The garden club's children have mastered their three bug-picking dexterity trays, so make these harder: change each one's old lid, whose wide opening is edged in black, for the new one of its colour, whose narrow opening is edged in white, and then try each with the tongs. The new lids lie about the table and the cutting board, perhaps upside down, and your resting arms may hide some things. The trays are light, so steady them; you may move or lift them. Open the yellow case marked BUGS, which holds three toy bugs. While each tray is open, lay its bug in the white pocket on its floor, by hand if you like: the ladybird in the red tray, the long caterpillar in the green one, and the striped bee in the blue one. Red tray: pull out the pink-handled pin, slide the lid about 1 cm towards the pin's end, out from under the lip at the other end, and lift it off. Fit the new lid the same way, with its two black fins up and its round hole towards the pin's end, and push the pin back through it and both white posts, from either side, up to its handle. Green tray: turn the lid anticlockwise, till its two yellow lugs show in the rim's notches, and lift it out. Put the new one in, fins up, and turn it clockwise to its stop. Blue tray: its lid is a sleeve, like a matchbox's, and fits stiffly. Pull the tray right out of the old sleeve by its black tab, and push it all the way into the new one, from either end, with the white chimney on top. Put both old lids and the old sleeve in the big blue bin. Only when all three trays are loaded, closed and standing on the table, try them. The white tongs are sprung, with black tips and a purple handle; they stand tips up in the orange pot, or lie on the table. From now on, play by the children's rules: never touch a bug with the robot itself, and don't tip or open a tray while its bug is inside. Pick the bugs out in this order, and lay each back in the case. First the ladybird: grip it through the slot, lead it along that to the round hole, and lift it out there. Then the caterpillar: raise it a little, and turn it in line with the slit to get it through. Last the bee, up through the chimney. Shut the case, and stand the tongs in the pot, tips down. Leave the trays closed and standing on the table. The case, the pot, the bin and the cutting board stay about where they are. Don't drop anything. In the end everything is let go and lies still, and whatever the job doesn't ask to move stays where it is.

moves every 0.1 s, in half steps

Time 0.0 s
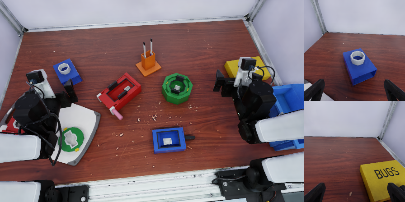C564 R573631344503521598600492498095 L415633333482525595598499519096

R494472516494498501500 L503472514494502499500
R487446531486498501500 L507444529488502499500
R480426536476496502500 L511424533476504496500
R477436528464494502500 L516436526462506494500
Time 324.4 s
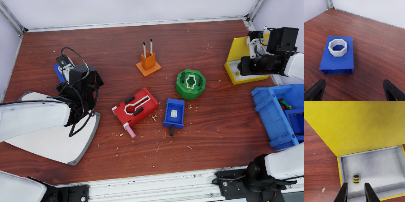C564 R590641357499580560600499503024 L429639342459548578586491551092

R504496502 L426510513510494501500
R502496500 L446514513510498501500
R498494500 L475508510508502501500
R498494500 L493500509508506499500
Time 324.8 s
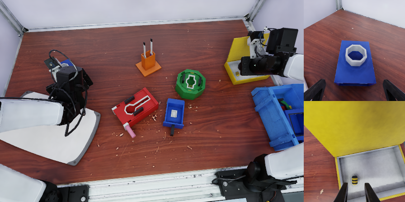C564 R590641357501580560600498502024 L420642344455547576583491555092

R498494500 L503492506508506499500
R498496500 L504492504506506499500
L502496500504504498500
L502498500504504498500
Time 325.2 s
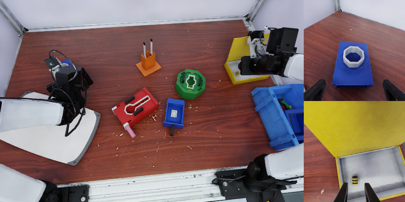C564 R590640357501579561600498502024 L420642344456546577584490553092

hold
L500496502
L500494502
hold
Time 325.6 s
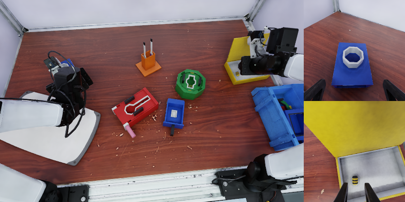C564 R590640357501579561600498502024 L420641344457545579585489552092

hold
hold
R504532498490498501500 L489524513492496503500
R508564497482498502500 L477548528483494508500
R508582497476498504500 L472560535481492510500
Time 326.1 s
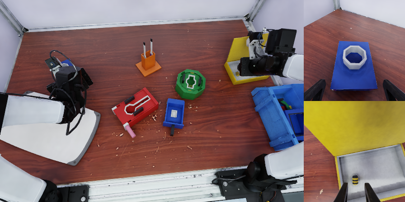C564 R590644356500582557600498502024 L418646346456547576584493554092

R504586498476498504500 L474556536481494510500
R503550506486498503500 L484532521489496507500
R505518513494498501500 L491514511493496505500
R505506513 L495504506
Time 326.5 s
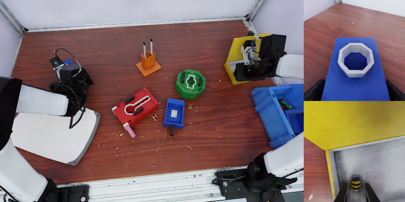C564 R590652356500586551600499502024 L416651349453550573583497555092

R503508508 L497502506
R504512504 L498502504
R502512504 L498504502
R502510502 L498504500
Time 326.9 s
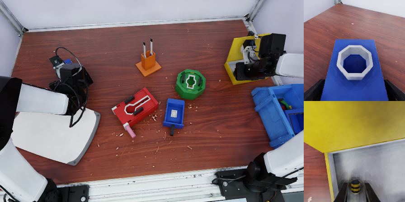C564 R590652357499586551600499503024 L416651350453550573583498556092

R502506500 L498506500
hold
hold
hold
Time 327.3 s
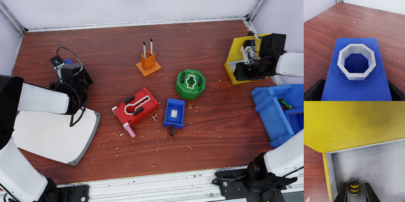C564 R591653357499587550600499503024 L415651350451551571583500556092

hold
R500500502500500500484 L502498500500502498471
R500500502500500500484 L502498500500502498471
R500500500500500500492 L502498500500502498484
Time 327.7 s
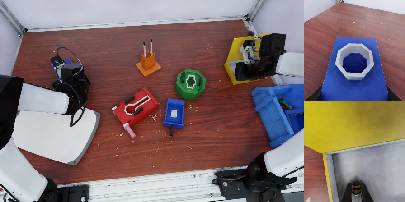C564 R591653357499587550600500504011 L415651350451551571583500556072

L504498500500502498492
L504498500500502498492
L504498500500502498492
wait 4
R496474500 L502472500
R492446499500498500500 L502448500
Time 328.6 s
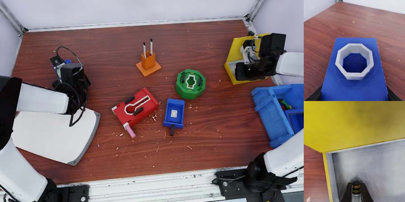C564 R590653356498587549600500504011 L416650349453552571583500556072

R489418505 L500450502
R487394511504500500500 L497462506
R473392509 L498486504
R456406500500504502500 L496496502
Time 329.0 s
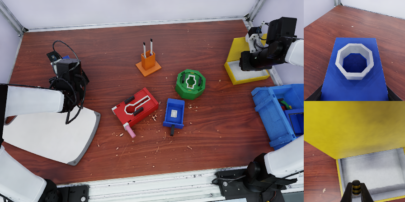C564 R589639359498586551600500504011 L416646349454552571584500555072

R427426483494506503500 L496492504
R412436473489510505500 L495490506506496503490
R391446459491516505500 L495490506506496503490
R380452450494520503500 L495490506506496501490
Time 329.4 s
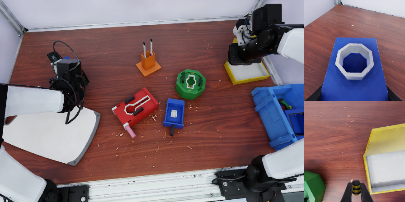C564 R571631357494588547600504506011 L416646349453553571584500555072

R376464436496524502500 L495490506506496501490
R380474430498526502500 L495490506506498501490
R391488423500530502500 L498494504
R400502414502532502500
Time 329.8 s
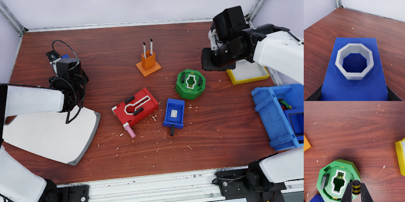C564 R547628346493589545600506503011 L416645350453551572583499555072

R409516405504534502500
R413520401508534503500
R423522400514534503500 L500504498
R429524401520532506500 L500504498
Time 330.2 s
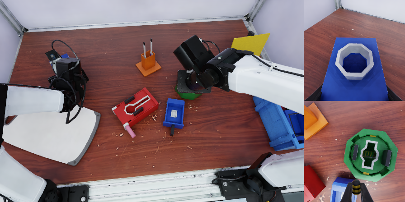C564 R529634327495590544600506497011 L416644350453550572583498556072

R448526413523532510500 L500504498
R461526428527530513500 L498504498
R480524456525528512500 L500504498
R488522475523526512500 L500504498
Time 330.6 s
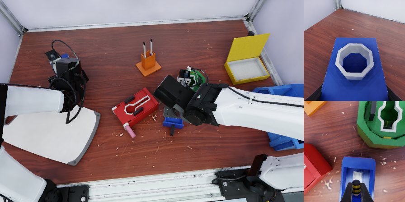C564 R521641313496587548599509491011 L416644350453550572583498556072

R498506496521522510500 L500504498
R503496508517516508500 L500504498
R507490513516512504500 L500504498
R509490511512510501500 L500504498
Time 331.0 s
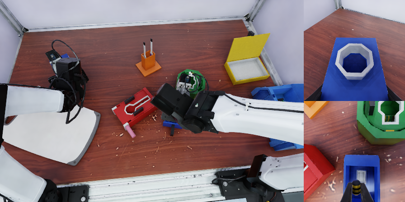C564 R519642312495585552598514486011 L416644350453550572583498556071

R513492507510508499500 L500504498
R513494507510506497500 L500504498
R512494505508504497500 L500504498
R506492505506502499500 L500504498
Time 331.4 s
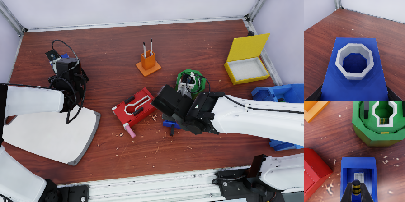C564 R521642313497584555598513484011 L416644350453550572583498556071

R502492502 L500504498
R500496502 L500504498
R500500500 L500504498
L500504498
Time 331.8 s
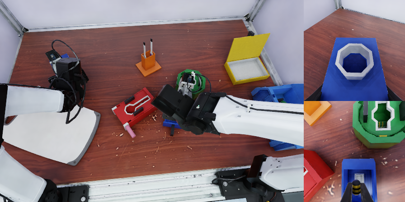C564 R521641313497583556598514484011 L416644350453550572583498556071

L500504498
R500518498497500494500 L500504498
R500532496493500489500 L500504498
R500534498493500489500 L500504498
R500538498491500487500 L500504498
R498532500493500489500
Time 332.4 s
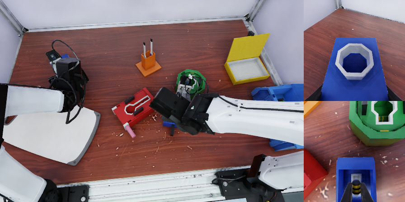C564 R522646312501584554598508484011 L416645350453550572583499556071

R496530502493500489500
R496526502493500491500
R492516503496500496500
R491512505496500496500
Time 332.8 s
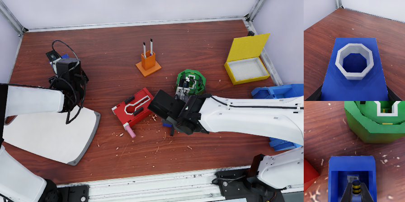C564 R522650312505586551599504484011 L416645350453550572583499556071

R491514505496500496500
R491520505495500493500
R492518503495500493500
R491512505
